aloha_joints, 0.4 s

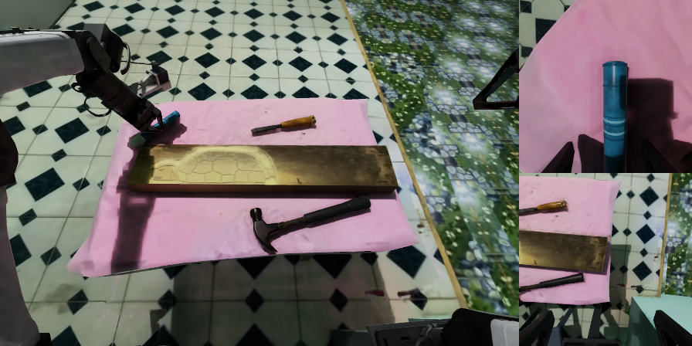R joints -12 77 98 -85 -6 -13, 275 -340 298, 44 2 -90, 3 -100 0, 95. L joints -2 135 111 -51 12 38, 517 244 30, 25 -23 -94, -67 -74 0, 61. Camera 56 13 489, 54 -7 -84, -7 -100 4
[-0.037, 2.356, 1.943, -0.887, 0.218, 0.667, 0.65, -0.210, 1.351, 1.703, -1.477, -0.104, -0.218, 1.00]

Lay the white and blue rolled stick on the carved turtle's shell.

[-0.040, 2.370, 1.931, -0.889, 0.224, 0.659, 0.64, -0.210, 1.351, 1.703, -1.477, -0.104, -0.218, 1.00]
